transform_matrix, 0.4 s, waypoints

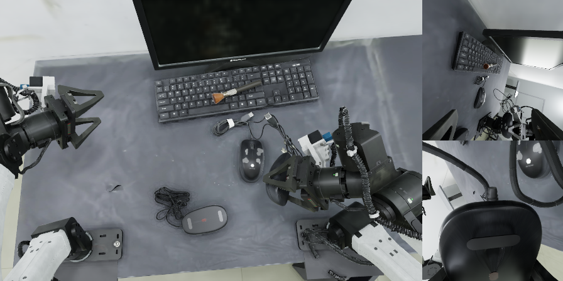R 93 -138 171, 10 77 -63, -35 -57 -75, 61. L 266 224 197, 51 -75 -43, 26 -34 90, 83. Camera -16 -2 821, 31 -1 -95, -5 -100 0
right matrix: 0.932 -0.347 0.102 0.093 -0.295 -0.569 0.767 -0.138 -0.209 -0.746 -0.633 0.171; gripper: 0.061
left matrix: 0.819 0.259 0.513 0.266 0.574 -0.339 -0.745 0.224 -0.019 0.905 -0.426 0.197; gripper: 0.083

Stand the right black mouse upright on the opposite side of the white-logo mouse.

right matrix: 0.989 -0.129 0.073 0.126 -0.109 -0.304 0.946 -0.085 -0.100 -0.944 -0.315 0.211; gripper: 0.048
left matrix: 0.895 0.171 0.413 0.243 0.445 -0.258 -0.858 0.165 -0.040 0.951 -0.306 0.207; gripper: 0.084
